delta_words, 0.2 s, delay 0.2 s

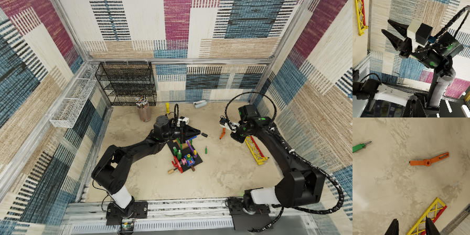R 319 704 443, -5 92 38, 54 -30 79, 32. L 103 620 403, 100 0 1, 0 -97 25, 5. Camera 889, 0 78 63, 100 0 0

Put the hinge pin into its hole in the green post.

R right 0 open 1 L left 6 up 19 near 3 tipaway 3 tipright 2 close 5
